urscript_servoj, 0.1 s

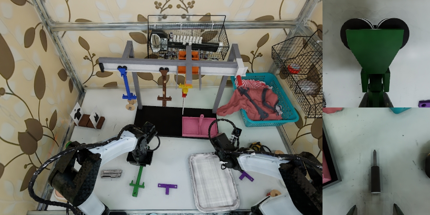R joints 29 85 31 -8 38 49, 302 -256 42, 61 -35 -71, -50 -87 0, 40. L joints -34 94 56 -53 1 -24, 228 152 48, 0 -1 -100, -18 -98 1, 14. Camera -115 49 881, 62 2 -78, 0 -100 -2
servoj([0.4994, 1.4875, 0.5443, -0.1478, 0.6550, 0.8537]) # right
rq_move(146) # right
servoj([-0.5861, 1.6351, 0.9798, -0.9176, 0.0129, -0.4161]) # left
rq_move(216) # left

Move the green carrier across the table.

servoj([-0.7301, 1.7130, 1.0697, -0.9249, 0.0112, -0.2709]) # left
rq_move(255) # left
